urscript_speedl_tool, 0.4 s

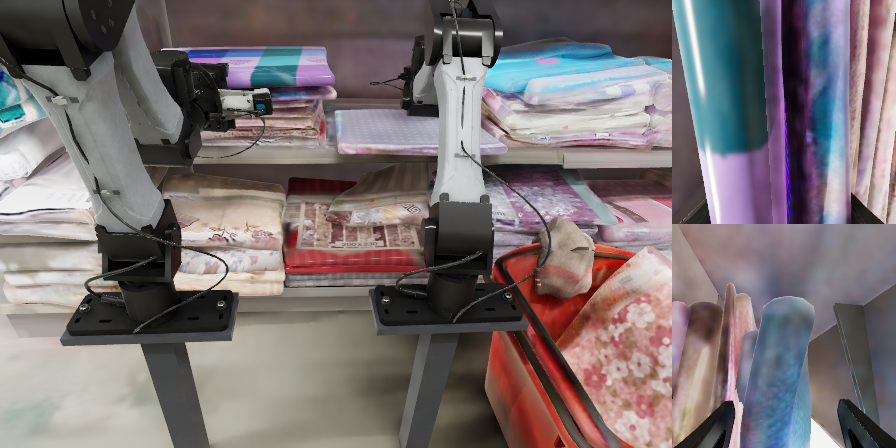R 308 212 1016, 71 -10 70, -15 -99 1, 75. L -195 204 772, 19 -9 98, 4 100 8, 65. Camera 319, 2 54 84, 100 -3 0

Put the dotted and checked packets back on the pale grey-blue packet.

speedl(in_tool([0.003, 0.003, -0.002, 0.00, -0.01, -0.01]), a=5) # right
rq_move(52) # right
speedl(in_tool([0.000, 0.000, 0.000, 0.00, 0.00, 0.00]), a=5) # left
rq_move(77) # left
